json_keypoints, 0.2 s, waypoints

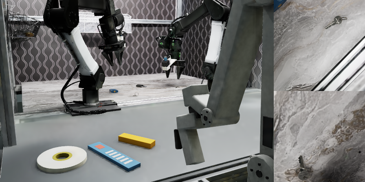R 218 -210 66, 2 6 -100, 87 49 5, 61. L 98 162 164, 11 -26 -96, -72 -69 10, 37. Camera -944 541 271, 89 -41 -21, -42 -91 0
{"right": {"points": [215.7, -216.5, 185.4, 182.9, -229.6, 63.7, 253.2, -189.6, 67.5]}, "left": {"points": [84.4, 192.9, 279.7, 77.6, 142.5, 167.3, 118.3, 181.8, 161.6]}}

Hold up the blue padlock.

{"right": {"points": [220.5, -183.5, 195.3, 191.3, -189.0, 72.1, 258.2, -143.4, 81.2]}, "left": {"points": [82.8, 193.0, 284.7, 77.2, 138.0, 174.6, 118.1, 175.8, 168.0]}}
